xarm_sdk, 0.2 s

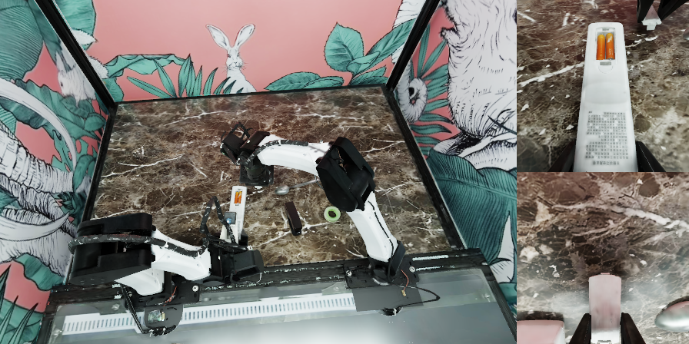R 311 14 30, 19 -7 -98, -14 -99 4, 23. L 150 103 13, 79 -13 -59, -16 -99 -1, 48. Camera -155 38 853, 52 -3 -85, -8 -100 -2
right.set_servo_cartesian([311.2, 13.9, 29.5, 177.4, -11.4, -7.7])
right.set_gripper_position(213)
left.set_servo_cartesian([150.4, 102.9, 13.0, -179.5, -53.5, -9.8])
left.set_gripper_position(445)

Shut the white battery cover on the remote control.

right.set_servo_cartesian([304.4, 30.2, 64.9, 179.2, -9.2, -8.4])
right.set_gripper_position(118)
left.set_servo_cartesian([152.4, 104.6, 13.5, -179.3, -53.2, -9.8])
left.set_gripper_position(43)
